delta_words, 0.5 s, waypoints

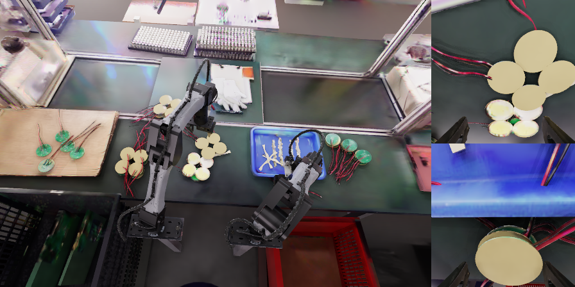R 302 924 321, -6 99 9, 100 6 -7, 75. L -46 866 554, -2 100 -6, 96 0 -27, 75. Camera 964, 2 87 50, 100 -2 0

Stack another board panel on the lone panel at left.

R right 3 up 82 away 3 tipnear 5 tipright 3 open 1 L down 73 tipnear 1 cw 1 tipleft 1 open 1
